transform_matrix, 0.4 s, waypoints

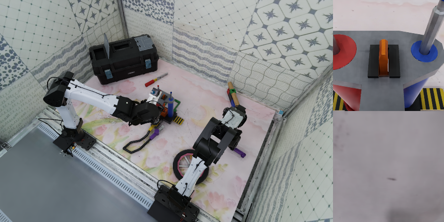R 377 -409 30, -6 -37 -93, 100 -8 -3, 12. L 306 -7 168, 85 -3 -52, -3 -100 0, 48. Camera -131 -339 964, 46 30 -84, 54 -84 0
right matrix: 0.066 0.996 -0.061 0.377 0.924 -0.084 -0.372 -0.409 -0.376 -0.031 -0.926 0.030; gripper: 0.012
left matrix: 0.523 -0.029 0.852 0.306 -0.011 -1.000 -0.027 -0.007 0.852 0.005 -0.523 0.168; gripper: 0.048

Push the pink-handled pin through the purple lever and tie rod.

right matrix: 0.070 0.997 -0.031 0.378 0.946 -0.077 -0.314 -0.393 -0.316 -0.007 -0.949 0.082; gripper: 0.000
left matrix: 0.512 0.151 0.845 0.277 0.097 -0.988 0.117 0.047 0.853 0.022 -0.521 0.189; gripper: 0.049
